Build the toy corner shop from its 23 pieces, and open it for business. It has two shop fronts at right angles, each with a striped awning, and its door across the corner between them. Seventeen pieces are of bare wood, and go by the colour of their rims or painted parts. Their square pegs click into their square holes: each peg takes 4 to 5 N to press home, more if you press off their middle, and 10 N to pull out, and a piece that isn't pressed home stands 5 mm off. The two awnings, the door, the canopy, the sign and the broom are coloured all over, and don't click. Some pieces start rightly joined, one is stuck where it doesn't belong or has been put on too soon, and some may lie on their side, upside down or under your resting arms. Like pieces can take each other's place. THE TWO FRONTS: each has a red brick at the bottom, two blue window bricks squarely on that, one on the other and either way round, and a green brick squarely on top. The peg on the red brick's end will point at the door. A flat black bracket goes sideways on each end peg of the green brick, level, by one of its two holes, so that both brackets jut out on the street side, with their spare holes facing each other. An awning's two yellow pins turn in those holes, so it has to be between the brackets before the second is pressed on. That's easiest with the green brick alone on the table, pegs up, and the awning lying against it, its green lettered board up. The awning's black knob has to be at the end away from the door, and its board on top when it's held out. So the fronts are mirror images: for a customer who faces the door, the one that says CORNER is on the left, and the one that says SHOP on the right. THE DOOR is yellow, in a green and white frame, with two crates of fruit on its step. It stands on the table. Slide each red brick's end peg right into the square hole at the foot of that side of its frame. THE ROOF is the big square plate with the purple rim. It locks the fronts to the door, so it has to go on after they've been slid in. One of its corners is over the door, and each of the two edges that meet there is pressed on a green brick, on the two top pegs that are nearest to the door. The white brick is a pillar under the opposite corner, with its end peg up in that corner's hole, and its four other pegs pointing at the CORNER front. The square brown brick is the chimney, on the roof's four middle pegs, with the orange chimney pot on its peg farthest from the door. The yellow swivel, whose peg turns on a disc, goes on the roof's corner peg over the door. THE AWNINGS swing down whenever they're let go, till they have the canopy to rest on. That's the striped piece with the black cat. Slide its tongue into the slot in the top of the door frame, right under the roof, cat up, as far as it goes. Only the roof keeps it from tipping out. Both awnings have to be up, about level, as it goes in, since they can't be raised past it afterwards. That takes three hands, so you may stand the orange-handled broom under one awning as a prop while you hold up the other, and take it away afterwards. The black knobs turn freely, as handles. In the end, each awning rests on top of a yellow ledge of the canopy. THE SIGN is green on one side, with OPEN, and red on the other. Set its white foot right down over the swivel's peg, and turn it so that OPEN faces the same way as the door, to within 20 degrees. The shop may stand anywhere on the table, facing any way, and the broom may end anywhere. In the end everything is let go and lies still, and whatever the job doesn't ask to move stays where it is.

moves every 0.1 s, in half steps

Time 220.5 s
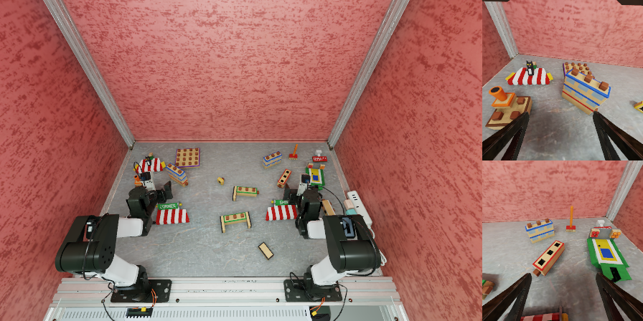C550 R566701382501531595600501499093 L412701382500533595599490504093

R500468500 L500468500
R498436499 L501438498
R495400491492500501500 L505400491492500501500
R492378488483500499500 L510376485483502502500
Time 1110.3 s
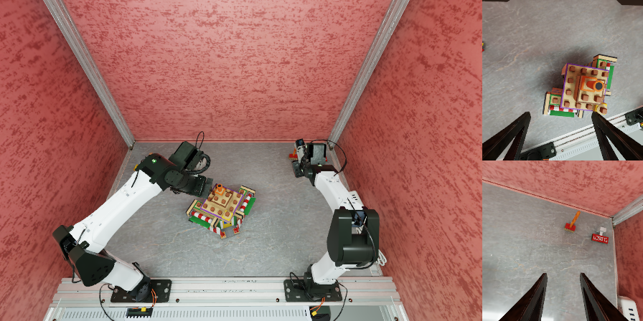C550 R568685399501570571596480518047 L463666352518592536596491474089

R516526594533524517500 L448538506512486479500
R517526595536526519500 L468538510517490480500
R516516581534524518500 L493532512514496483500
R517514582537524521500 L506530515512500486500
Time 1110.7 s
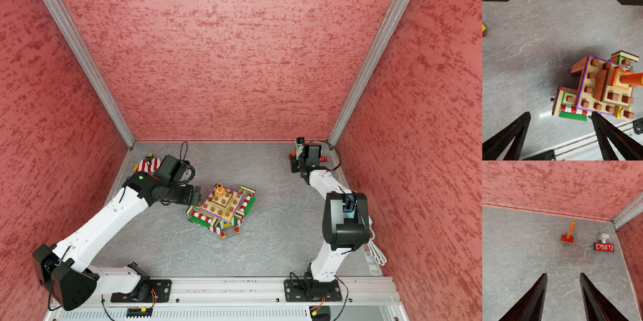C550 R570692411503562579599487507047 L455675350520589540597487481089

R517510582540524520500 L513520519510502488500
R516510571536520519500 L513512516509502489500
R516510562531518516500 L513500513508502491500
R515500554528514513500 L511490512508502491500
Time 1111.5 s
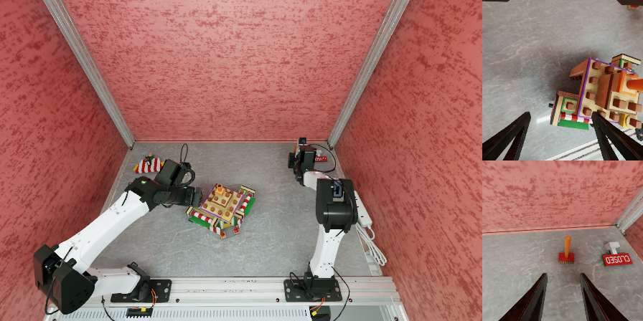C550 R572700425506548588600499494047 L456679352522587543597485480089

R510482535516506503500 L505492504
R510488532513506503500 L505494504
R510494532512506502500 L505494504
R510496529509506502500 L505492504
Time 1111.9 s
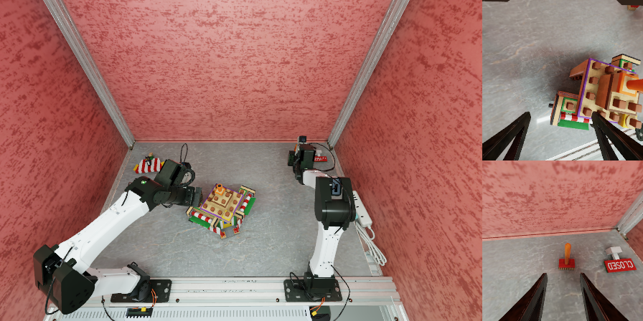C550 R572700429506545589600500494047 L456679352523587543597485480089

R509496523507504501500 L505494504
R509492518507504501500 L505494504
R510490513507504501500 L506494502
R508492512507504501500 L506494502
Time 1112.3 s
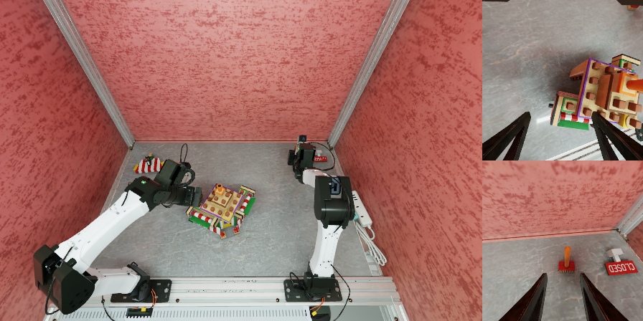C550 R572700430506545589600500493047 L455679352523587543597485480089

R507494511507504501500 L506494502
R507494511507504501500 L505494504
R507494511507504501500 L505494504
R507494511507504501500 L503494503
R507494511507504501500 L503494503
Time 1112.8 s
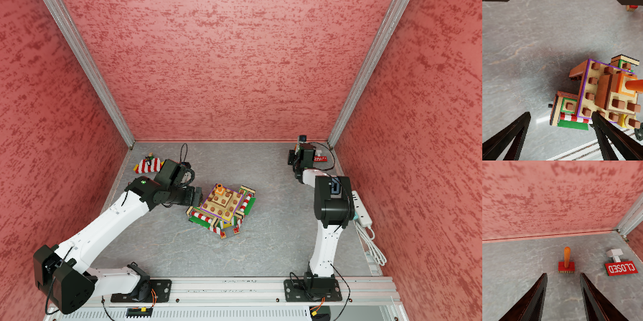C550 R572700430506544590600500493047 L456679352523587543597484480089

R505494509504504501500 L504494501
R505494507 L503494503
R503492505 L503494503
R502494504 L503494503
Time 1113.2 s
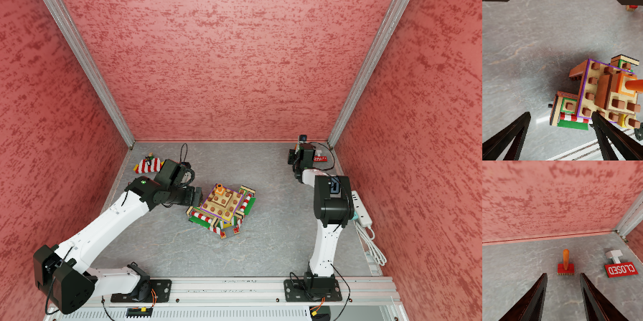C550 R573699431507543590600500492047 L456679352523587543597484480089

R503496503 L503494503
L503494503
L503494503
L502496501
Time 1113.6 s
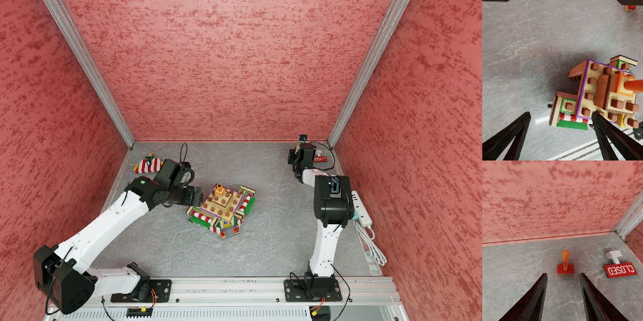C550 R573699431507543590600500492047 L456678352524587543597483480089

L502496501
hold
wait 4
R501512511
R505522522
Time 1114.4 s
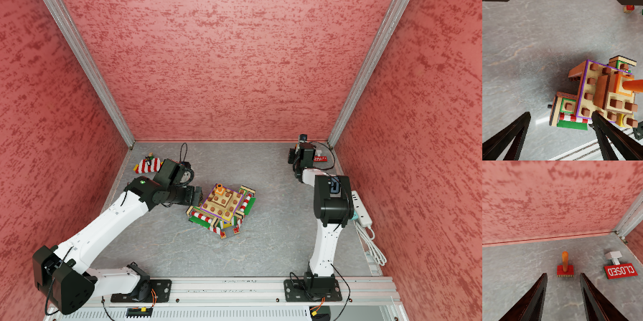C550 R573699432508542590600500491047 L456678352524587544596483479089

R505522519
R504522517
R503516518
R502508520503500500500
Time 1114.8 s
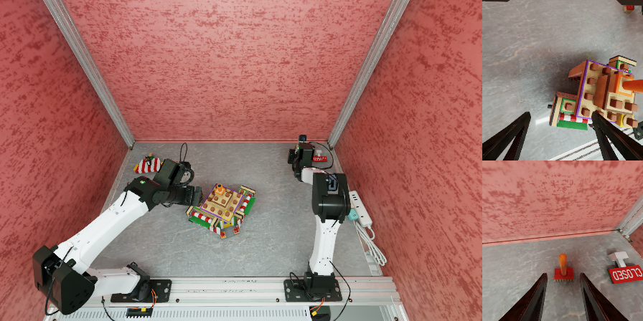C550 R574704436508543590600500491047 L456678352524587544596483479089

R500506518
R500506516
R500504516
R500506516
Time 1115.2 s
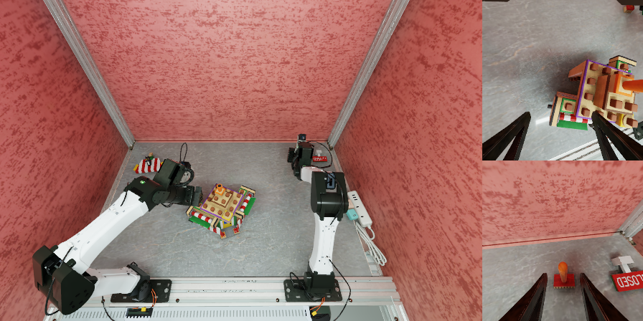C550 R574705439508542590600500491047 L456678352524587544596483479089

R501508514
R501508511
R501506506
R500504500
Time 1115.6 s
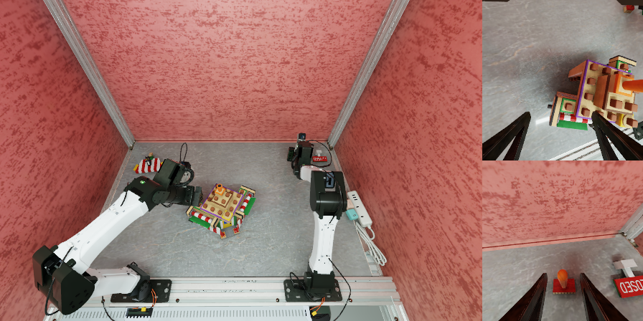C550 R575705441508542590600500491047 L456678352524587544596483479089

R498504499
R498506499
R498506499
R498504499
R498504499
R498504499
R498504499
R498506499
R498506499
R500506497
R500506497
R498506499497500500460
R498506499497500500460
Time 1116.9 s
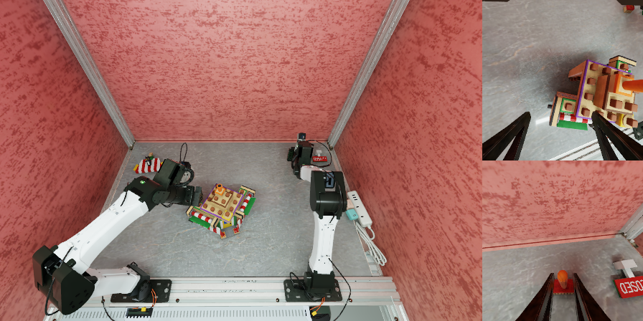C550 R575705441508542591600500491018 L456678352524587544596483479089

R498506499498500499473
R498508496497500500490
R498506496497500500491
R498506496497500500491
R498506496
R498506496
R498506496
R498506496
R498506496
R498506496
R498506496
R498506496
R498506496
R500506497
R500506497
R500506497
R500506497
R500506497 L476504482496496499500
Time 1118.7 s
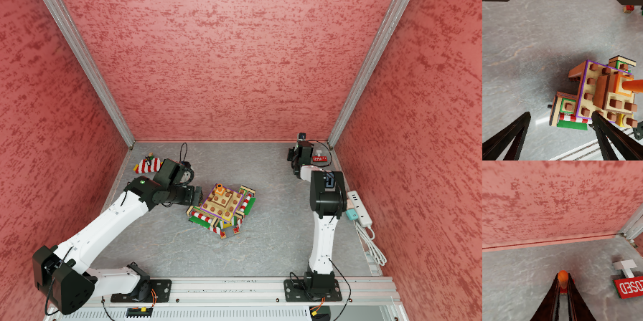C550 R575705441509541591600500490010 L456678352525586544596483479089

R500506497 L453510463492492501500
R501506496 L451514459489492501500
R501506496 L444534443482492503487
R501506496 L440550437475490502487
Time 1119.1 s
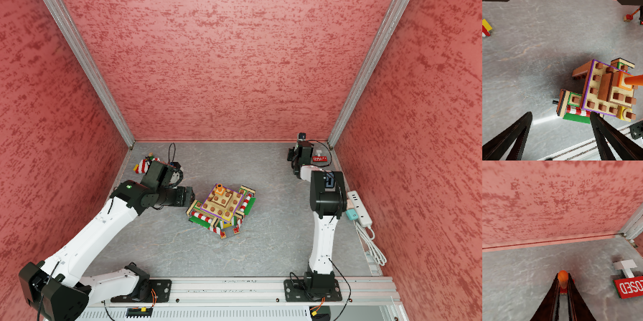C550 R575705441509541591600500490010 L448676349524586546597480486081

R500506497 L431560427470486501492
R501506496 L449548439474490500500
R500506497 L454550436474488497488
R501506496 L455558432471486491488
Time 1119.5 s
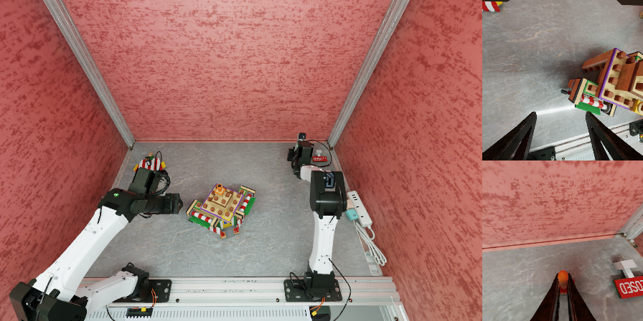C550 R575705441509541591600500490010 L439680342522588541597477496069

R500506497 L451564428468482492494
R501506496 L456566424467478486490
R500506497 L465566424467474480490
R500506497 L472570427468470473486
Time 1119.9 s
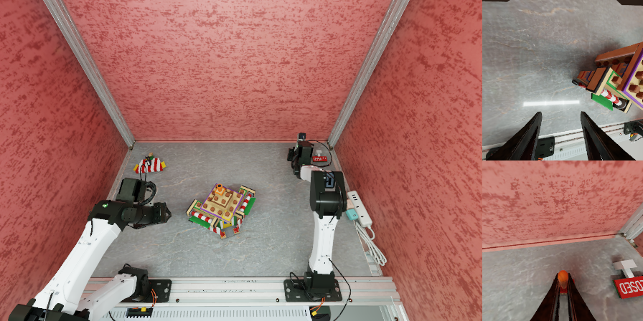C550 R575705441509541591600501490010 L430688334523591535595470513055

R501506496 L481568432469466469491
R503506497 L495562446471466466488
R501506496 L505558457474466463492
R500506497 L513554469478464461488
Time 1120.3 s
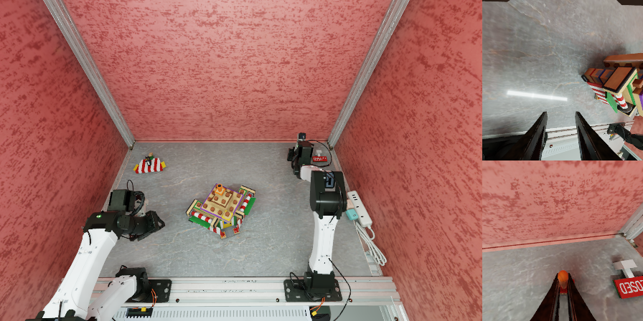C550 R575705441509541591600501490010 L427695328530590532585459534039

R500506497 L515550482481462461492
R500506497 L522544495486462460495
R500506497 L523540506489460457500
R500506497 L530536517493462455500
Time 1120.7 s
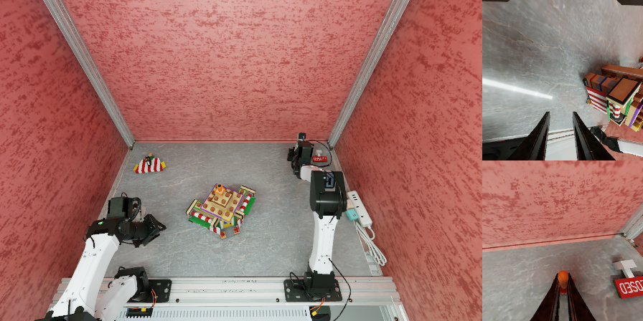C550 R575705441509541591600501490010 L428701327539585534568448551033

R500506497 L534532528494462454500
R500506497 L549526538496466452500
R500506497 L558522546497468451500
R500506497 L549516535496478461500
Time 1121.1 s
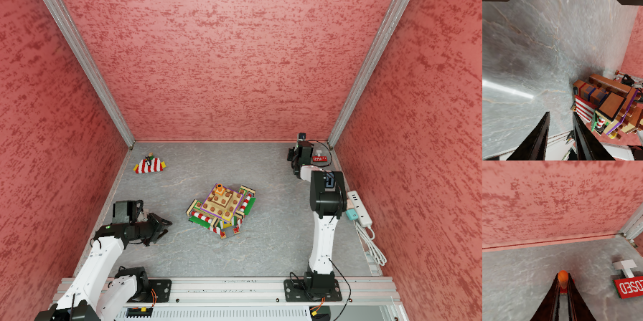C550 R575705441509541591600501490010 L434705333549576542547436561033

R503504497 L548512530497484466500
R503506497 L545508524497488472500
R500506497 L548514517495492475500
R500506497 L542516512492494478500
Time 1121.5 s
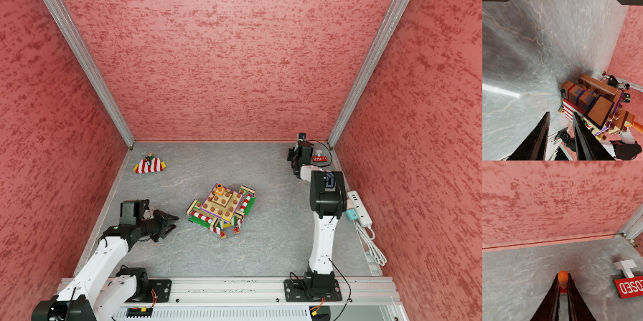C550 R575705441509541591600501490010 L440704338555569547536430561033

R500506497 L532516508491494482500
R500506497 L525520505493496486500
R500504497 L521526499492498491500
R500506497 L521530497491498492500
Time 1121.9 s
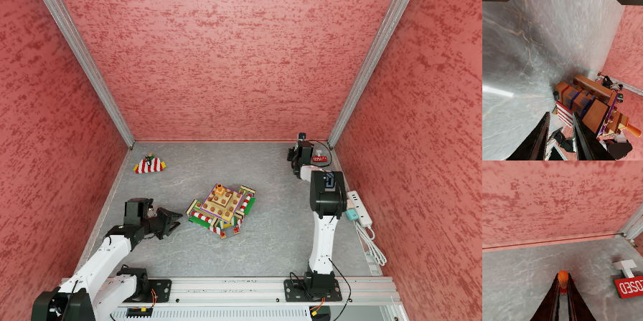C550 R575705441509541591600501490010 L443705341558566548531428562033

R503504497 L519532495491500495500
R503506497 L518532497493498496500
R501506498 L512532495491498498500
R500504497 L508528491491498498500
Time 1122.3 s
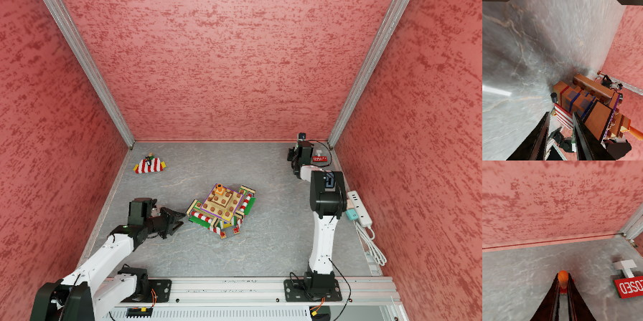C550 R575705441509541591600501490010 L445706342559565548530427561033

R500504497 L503526490490498499500
R500506497 L503526487492500501500
R500506497 L503528484489500501500
R500504497 L503528484489500501500
R500506497 L503528484489500501500
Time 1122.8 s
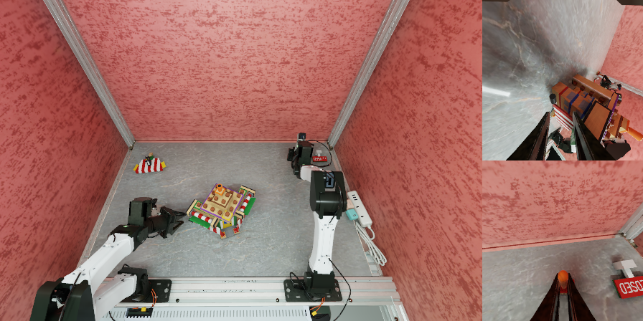C550 R575705441509541591600501490010 L445706343559564549529427561033

R501504498 L503526484489500501500
R503504497 L503526484490500499500
R501506496 L503526484490500499500
R500506497 L503526484492500501500
R500506497 L504526483490500499500
R500506497 L504526483489500501500
R500504497 L504526483489500501500
R500506497 L510534488490500502500
R501504498 L515542492490502502500
R500506497 L519548495490502502500
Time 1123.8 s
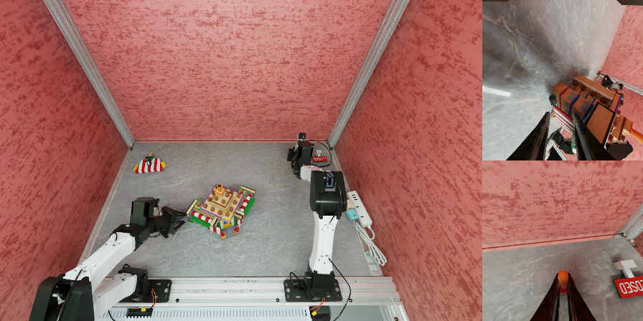C550 R575705441509541591600501490010 L447707343559565547531427561033

R503504497 L517548498492500501500
R500504497 L516542500493498502500
R501504498 L514536502
R500504497 L510530498
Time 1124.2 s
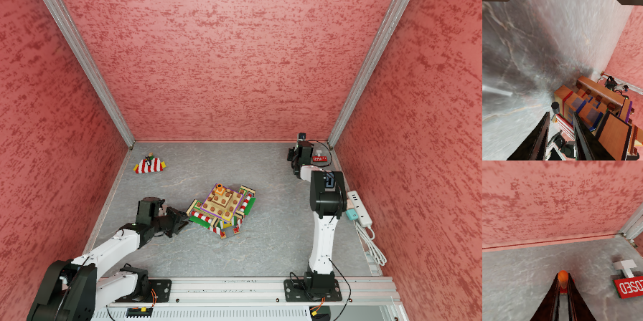C550 R575705441509541591600501490010 L449711344559566546532428562033

R501504498 L510528498
R500504497 L510528498
R500506497 L510528498
R500504497 L511526499
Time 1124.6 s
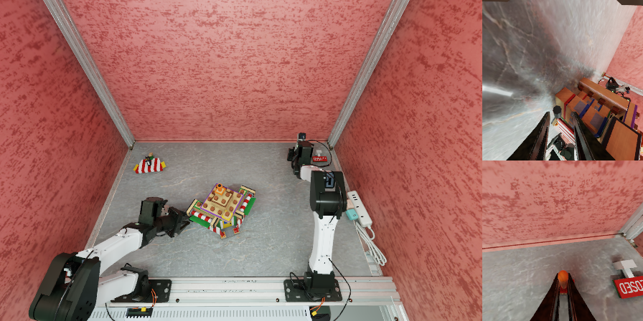C550 R575705441509541591600501490010 L450713345558567546531429563033

R503504497 L513526500
R503506497 L513524497
R500504497 L508520496
R500506497 L505514494
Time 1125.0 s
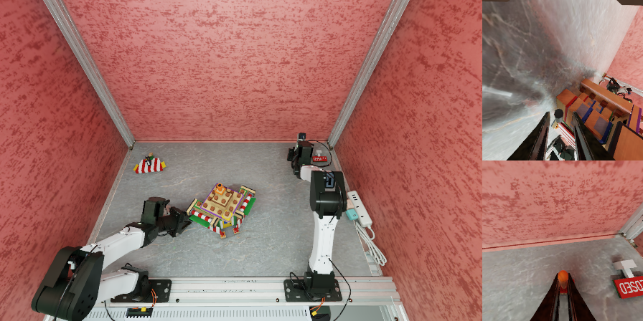C550 R575705441509541591600501490010 L451714346558567546531429563033

R500504497 L504514493
R500506497 L504514493
R500504497 L504514493
R500504497 L504514493
R501504498 L504514493
R503504497 L504514493
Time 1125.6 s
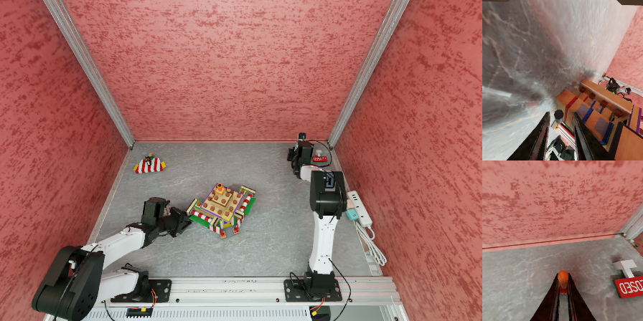C550 R575705441509541591600501490010 L452715346559566547531429563033

R503504497 L502512491
R500506497 L499510492
R500504497 L499510492
R500504497 L499510492
R500504497 L499510492
R500504497 L499510492
R500504497 L499510492
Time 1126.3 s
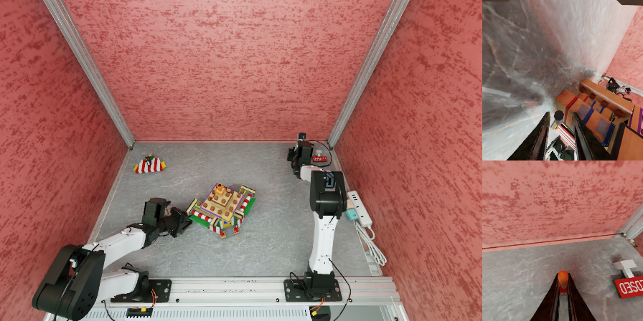C550 R575705441509541591600501490010 L452715346559566547531428563033

R500504497 L498510493
R500504497 L496510492
R500504497 L496508492
R500504497 L496508492
R501504498 L496508492
R501504498 L496508492
R501504498 L496508492
R500504497 L496508492
R500504497 L496508492
R500504497 L499508492
R500504497 L499508492
R500504497 L499506494
